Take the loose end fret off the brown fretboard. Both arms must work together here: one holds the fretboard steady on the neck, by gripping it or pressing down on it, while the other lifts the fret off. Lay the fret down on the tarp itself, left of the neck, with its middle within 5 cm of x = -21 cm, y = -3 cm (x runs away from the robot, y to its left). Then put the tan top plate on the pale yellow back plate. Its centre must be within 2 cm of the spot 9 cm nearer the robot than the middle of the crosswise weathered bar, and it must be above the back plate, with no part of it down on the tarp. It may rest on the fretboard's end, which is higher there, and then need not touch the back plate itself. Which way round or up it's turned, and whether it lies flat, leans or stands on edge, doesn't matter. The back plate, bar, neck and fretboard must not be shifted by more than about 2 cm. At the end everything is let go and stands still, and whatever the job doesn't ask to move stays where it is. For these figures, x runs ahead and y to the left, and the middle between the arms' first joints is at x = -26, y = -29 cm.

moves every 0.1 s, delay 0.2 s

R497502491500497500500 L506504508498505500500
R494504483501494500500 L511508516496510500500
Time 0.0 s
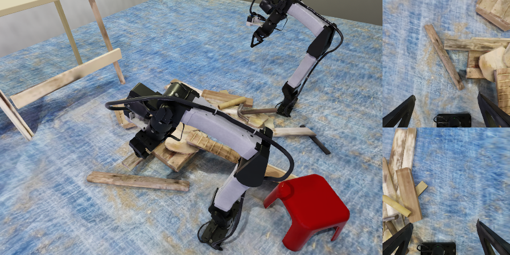C545 R595640550463589525556500583092 L473639368463589527558499582092

R491506471502491500490 L516511522494515501489
R489503464503489502490 L517511523493517502489
R491502466503490502495 L515508520494515503495
R490503467503491502492 L514506518494514504493
R489505466503491502492 L514506518495514504493
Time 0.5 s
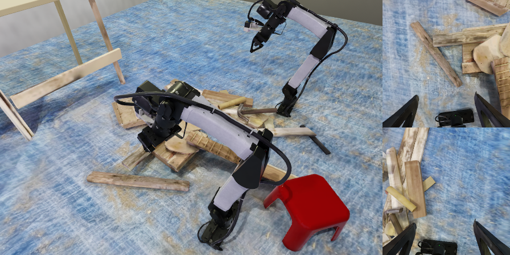C545 R590644539460590519542499591082 L479645376471592527572503570082

R489506463503490502500 L515507519494515504500
R494502477503495502500 L510503512496511504500
R494502477503495502492 L509503512496511503493
R491504473503494502492 L510505515496512503493
R489506465503491502500 L513509520495515503500
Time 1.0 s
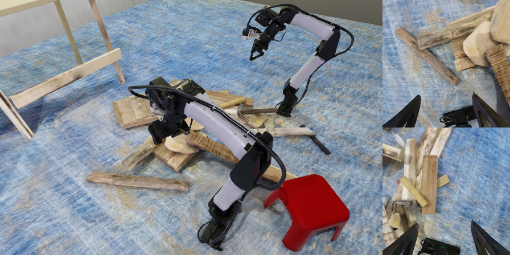C545 R585647523457589514525497597069 L486648384474593525584509554070

R493503478503496502500 L508507515496511502500
R493502478503496502491 L508508515495511502493
R491503474503494502491 L510509517495512502493
R488505466503491502500 L513511521494515502500
R492504478502495502500 L508508515495510502500
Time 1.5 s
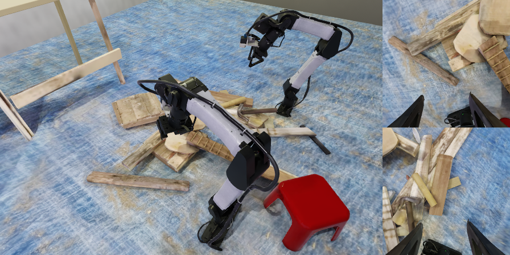C545 R580650509454588509509494599059 L491652391478594524592512538062

R491505478502495501492 L508508515495511502493
R489507473502493501492 L510508518495512502493
R486509465503490501500 L513510522494515502500
R490507478502495500500 L508507516496511502500
R490507478502495500492 L507506516497511502493
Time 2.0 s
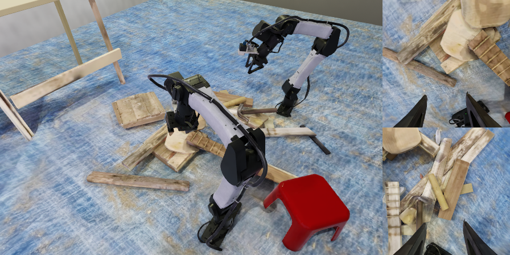C545 R576652497452588504495493600051 L497656397481596520596514522056

R488506473502493501492 L509506519497512502493
R485508464503490502500 L513509524495515502500
R490506476502494501500 L508505518497511502500
R490506477502494501492 L507502519498512503493
R488505473502492502492 L509500522499513503493
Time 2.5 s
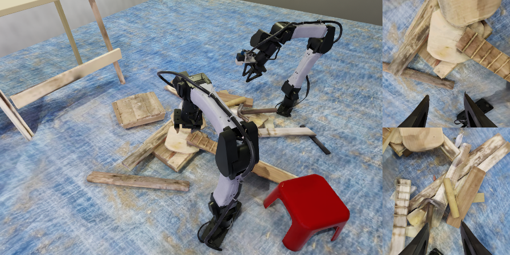C545 R572656483453588499481490598041 L502662403485598515599514505048

R485507464503489502500 L512503527498516503500
R489504475503493501500 L507498522500512503500
R488501474502492502492 L506497522500512503493
R484497470502490504492 L507498525500513503493
R481498461502487505500 L511502528498516503500
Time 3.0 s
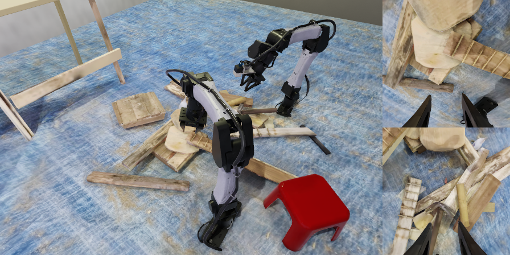C545 R568662472455589496468489594030 L507666410487599511598514487038

R486497473502491504500 L507501521499512502500
R486497473502490503492 L505503520500512502492
R483495468501489504492 L504505522500513502492
R481497459501486504500 L506511526498516502500
R487498470501489503500 L504507520499513502500
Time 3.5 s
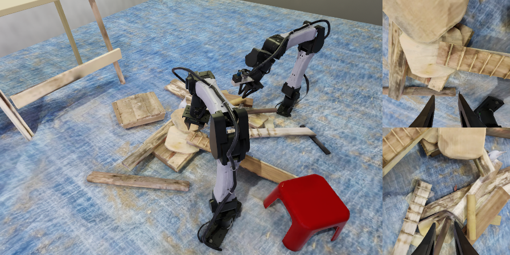C545 R564664460455589491457487589021 L510671415488599507595513473029

R486499470500489503492 L502506518500512502494
R484499465500487504492 L500505518501512502494
R482502456500485504500 L501511520499513502500
R488501468500488502500 L501508516500511502500
R488503469500487502495 L501501512501507502500
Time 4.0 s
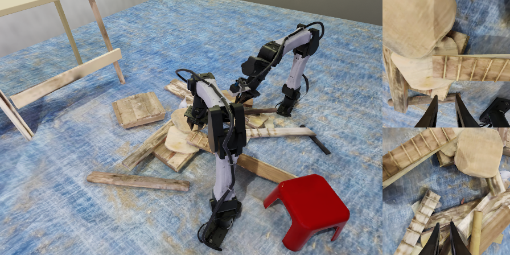C545 R558668447455589488444483581013 L512678420489599503590511458024

R484504466499486503495 L500495509502504501500
R482509458499483502500 L500494508502503501500
R489507469500486501500 L500494508503502501500
R489507470500486501500 L499494508503502501500
R487504470499487502500 L499494507
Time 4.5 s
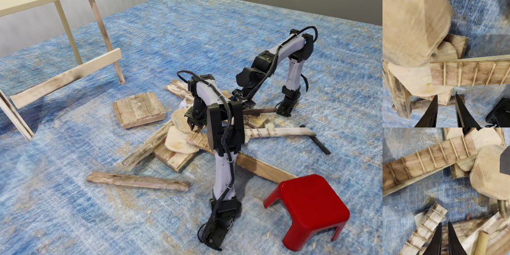C545 R553675436459590483431481570007 L512679421489599503588511453024

R486506468498486502500 L499496505
R489508472499487502500 L500498503
R492504477498489502500
R493500479498491502493
R493498481498492502493
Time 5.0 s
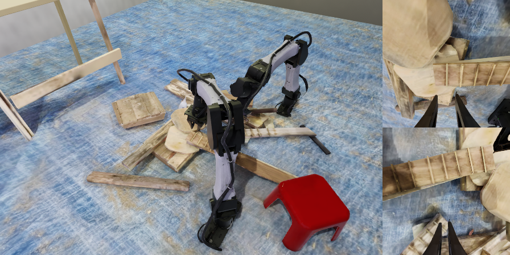C545 R549680429461590480423480561007 L512678423488599505587512452024

R494498481498493502500
R494499482498493501500
R494498483497494501500
R494498484497494501500
R495499484498494501500
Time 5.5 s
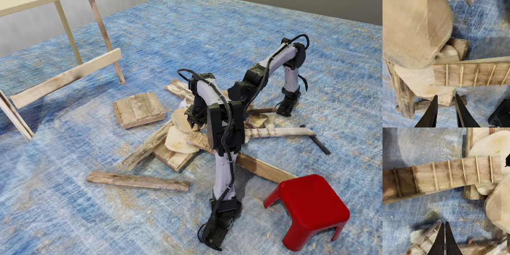C545 R547682425462590478420480556000 L512678423488599505587513452024

R495497486498495502500
R497496488497496502500
R498495489497497502500
R499495490497497501500
R500496491498498501500
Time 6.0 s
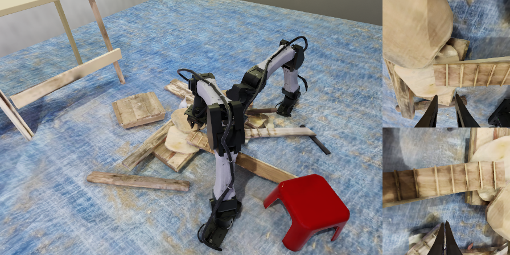C545 R546683424462590476418480554000 L512678423488599505587513452024

R499495492498498501500
R499495492
R498497495
R499499497
hold
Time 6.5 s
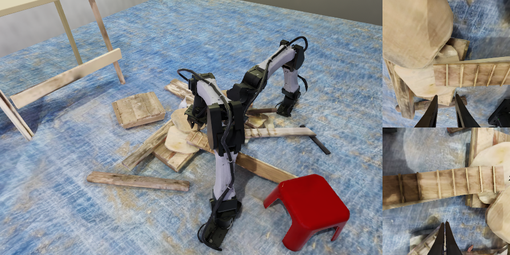C545 R546682422462589474418480553000 L512678423488599505587513452024

hold
hold
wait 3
R498503493 L499509500
R497507485 L498518500
R496515474 L499526496
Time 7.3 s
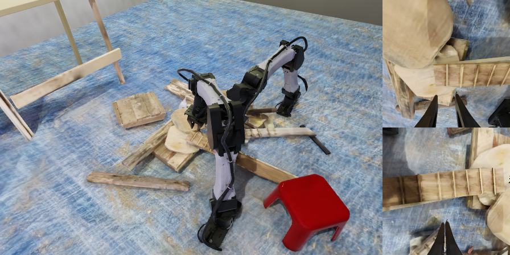C545 R545682420462589473417480552000 L512678425488599508587515453023

R495519470 L500532489495501499500
R495516477 L500526488495501499500
R495515483 L500523488494501499500
R494512487501503500500 L500521489495501499500
R494511491501503500500 L500520490495500499500
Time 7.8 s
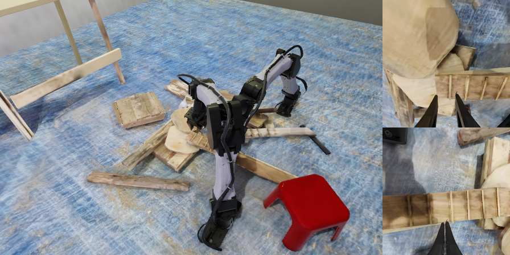C545 R544689407463589471415481549000 L511684426487599509586516452023

R496514497502503500500 L500521489495500499500
R498515502502504500500 L499520489495500499500
R497513504501504500500 L499520488495500499500
R499514507502504500500 L499518489495500499500
R502519509503504498500 L499515488495500499500
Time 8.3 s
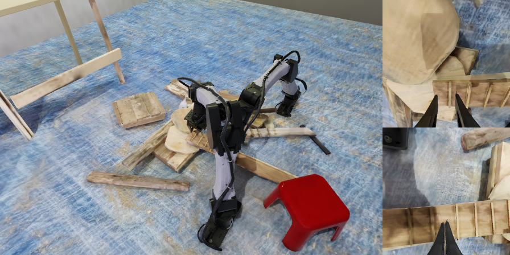C545 R542691404462587469415481550000 L511688426487599509586516452023

R503520511504504498500 L499513488495500499500
R502518511503504498500 L499512488495500499500
R502519511503503499500 L499512488495500499500
R502515510503503499500 L499511488496499499500
R502511511504503498500 L499508491497499499500
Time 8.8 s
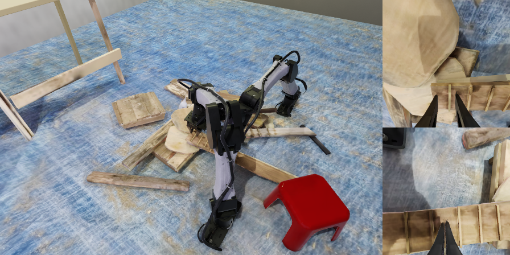C545 R542695404462587469415481550000 L511690425488599508586515451023

R503511512504503498500 L499506493
R503511512504503498500 L499506493
R503511512504503498500 L499506493
R503511512504503498500 L499506494
R503511512504503498500 L499506494
R503510511504503498500 L499506494
R503510509504502498500 L500506494
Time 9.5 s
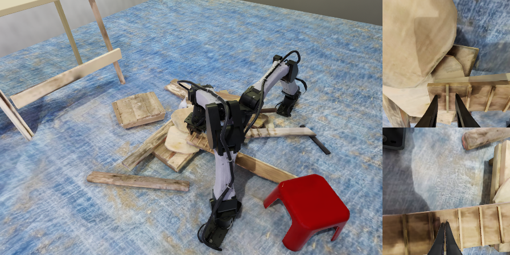C545 R542695404462587469416481550000 L511690425488599508586514451023

R502509506503502498500 L500506494
R502509505503501498500 L500505494
R502508504502501498500 L500505494
R502508504 L500505495497500500500
R502508504 L500505495
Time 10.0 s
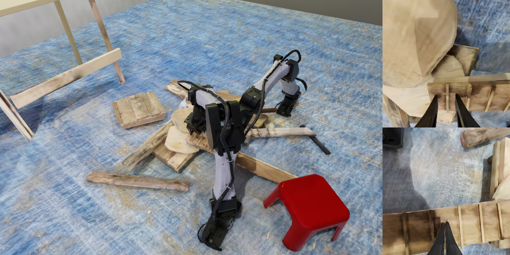C545 R543695404461587470417480551000 L511690425488599508586514451023

R501508504 L500505495
R501508503 L500505495
R501508503 L500505495
R501508503 L500505496
R501508503 L501505496
R501508502 L501505496
R500508502 L501505496
R500508502 L501505497
R500508502 L501505497
R500508502 L501505497
R500508502 L501505497
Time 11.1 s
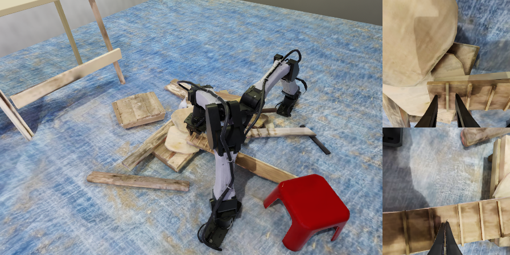C545 R543695405461588471417480552000 L511690424487599507586515451023

R500508502 L501505497
R500508501 L501505497
R500508501 L501505497498500499477
R500508501 L501505497498500499477
R500508501 L498505499499499501494
R500508501 L499504498
R499508501 L499504498
R500508501 L500504498
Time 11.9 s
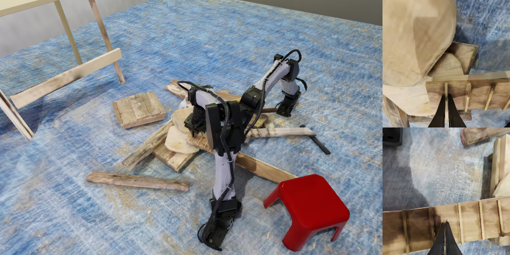C545 R543695405461588471417480552000 L511690424488599507586514451002

R500508501 L500500499
R499508501 L501497500
R499508501 L501493501
R499508501 L501489503
R499508501 L501484504
R499508501 L502478505
R499508501 L503470506
R499508501 L503461508503501500499
R499508501 L503467511505501501499
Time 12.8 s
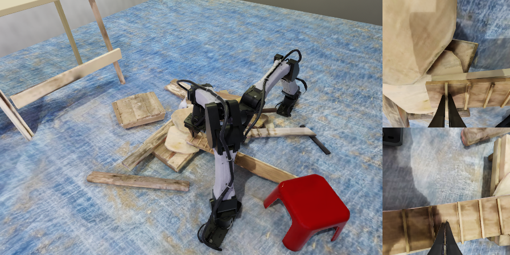C545 R543695405461588471417480552000 L511688422488599500587510451002

R499508501 L502475515507501501499
R499508501 L502483511506501501499
R499507501 L502484511506501501499
R499507501 L502484511506501501499
R499507501 L503484510505501501499
R499507501 L502486509505501500499
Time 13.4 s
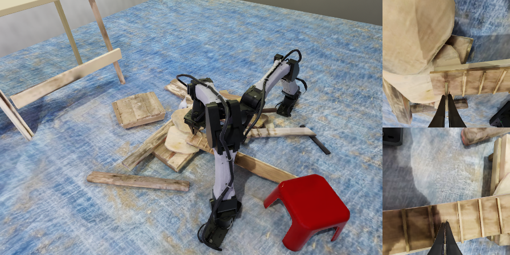C545 R543695405461588471417480552000 L511684423488599501587511451002

R499507501 L502490506503500500499
R499507501 L503494503
R499508501 L503496502
R499508501 L502498500
R499508501
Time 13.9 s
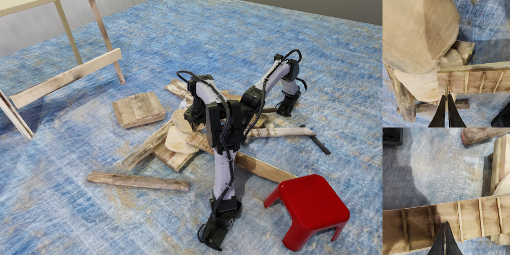C545 R543695405461588472417480552000 L511681425487599505586513451002

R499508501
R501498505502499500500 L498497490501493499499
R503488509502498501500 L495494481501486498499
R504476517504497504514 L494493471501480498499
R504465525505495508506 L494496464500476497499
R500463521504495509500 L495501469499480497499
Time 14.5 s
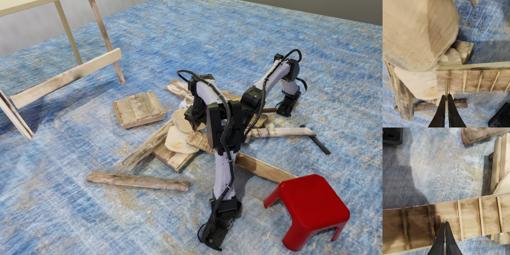C545 R546695408462589475416479550005 L511678421488599506591513461001

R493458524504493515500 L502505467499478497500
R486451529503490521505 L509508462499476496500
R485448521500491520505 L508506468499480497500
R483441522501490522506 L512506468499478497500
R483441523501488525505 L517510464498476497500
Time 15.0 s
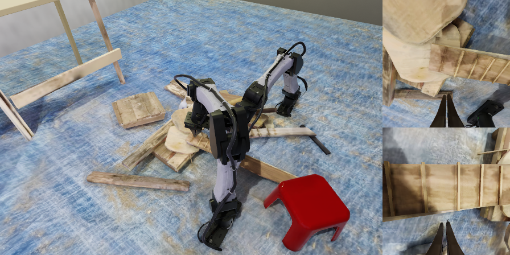C545 R547695422457589484415466540005 L512677410490599504598511485000

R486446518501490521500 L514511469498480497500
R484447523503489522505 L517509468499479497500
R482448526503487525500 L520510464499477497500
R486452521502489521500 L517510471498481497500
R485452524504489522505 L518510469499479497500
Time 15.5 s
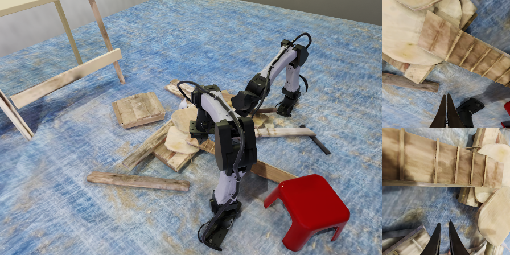C545 R544691434443581485419448526012 L519678398492600502599508509000

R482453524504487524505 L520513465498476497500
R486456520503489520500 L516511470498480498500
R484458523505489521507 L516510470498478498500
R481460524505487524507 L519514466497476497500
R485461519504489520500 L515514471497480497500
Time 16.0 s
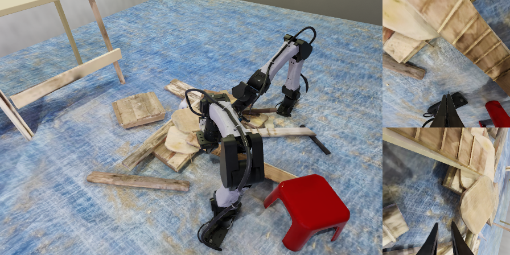C545 R540689446431571485428432513022 L526679388494600502595505532000

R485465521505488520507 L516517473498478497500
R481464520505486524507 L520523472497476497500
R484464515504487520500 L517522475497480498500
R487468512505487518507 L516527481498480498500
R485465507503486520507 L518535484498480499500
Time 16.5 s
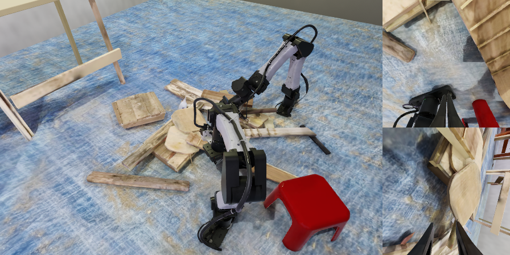C545 R535691459422561487438421500030 L533683379497600500586502551000

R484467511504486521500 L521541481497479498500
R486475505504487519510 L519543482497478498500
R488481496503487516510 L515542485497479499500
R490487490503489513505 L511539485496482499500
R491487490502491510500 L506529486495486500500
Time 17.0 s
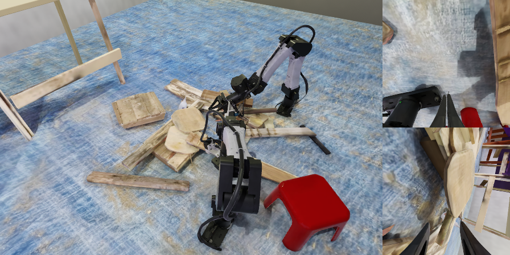C545 R532691466414548482453412489046 L541696376500600502574499567000

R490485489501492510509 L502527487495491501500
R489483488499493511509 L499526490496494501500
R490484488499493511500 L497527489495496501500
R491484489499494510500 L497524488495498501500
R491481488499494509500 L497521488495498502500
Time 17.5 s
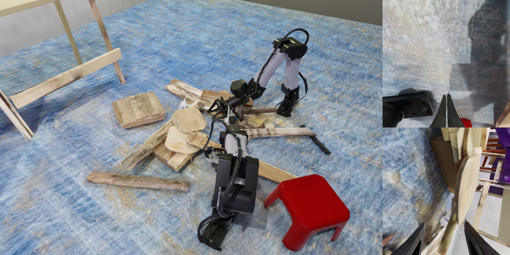C545 R531698465413545480458411482055 L543705376501600503567497574000

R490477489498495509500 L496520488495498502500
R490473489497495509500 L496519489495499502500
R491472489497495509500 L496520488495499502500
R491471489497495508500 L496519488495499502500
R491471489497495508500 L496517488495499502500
